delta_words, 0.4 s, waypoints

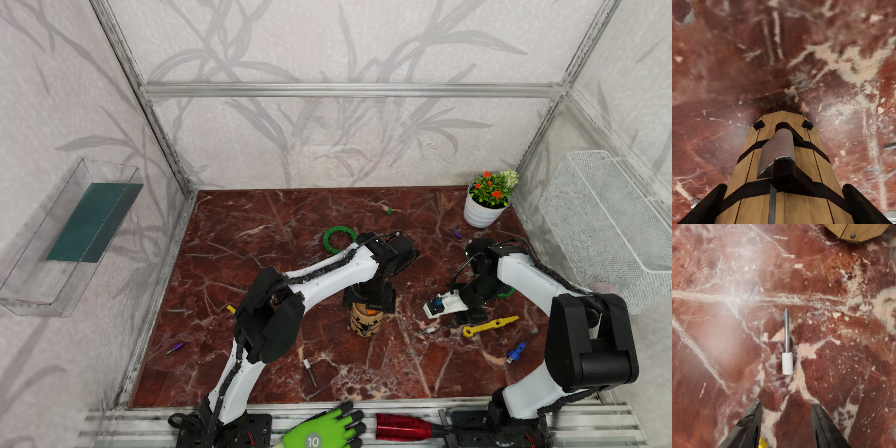R 280 824 362, -41 90 -13, -31 0 95, 34. L 84 802 381, 1 100 -1, 99 -1 -15, 78. Camera 885, 0 78 63, 100 -1 0

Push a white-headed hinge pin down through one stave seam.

R right 0 tipaway 0 open 1 L left 3 down 9 near 1 ccw 1 close 7
